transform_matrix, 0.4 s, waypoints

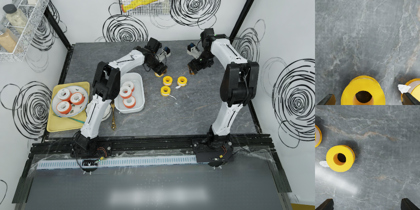R 395 -259 126, 21 13 -97, 50 -86 -1, 81. L 472 -64 52, 32 -42 -85, -78 -62 1, 78. Camera -191 -21 841, 46 -2 -89, -4 -100 0
right matrix: 0.839 0.503 0.208 0.395 0.487 -0.864 0.127 -0.259 0.244 -0.005 -0.970 0.126; gripper: 0.081
left matrix: 0.530 -0.784 0.322 0.472 -0.664 -0.620 -0.417 -0.064 0.527 0.007 -0.850 0.052; gripper: 0.078

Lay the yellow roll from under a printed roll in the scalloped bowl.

right matrix: 0.840 0.498 0.217 0.395 0.482 -0.867 0.124 -0.260 0.250 0.000 -0.968 0.125; gripper: 0.080
left matrix: 0.579 -0.736 0.352 0.473 -0.623 -0.677 -0.392 -0.058 0.526 0.008 -0.850 0.049
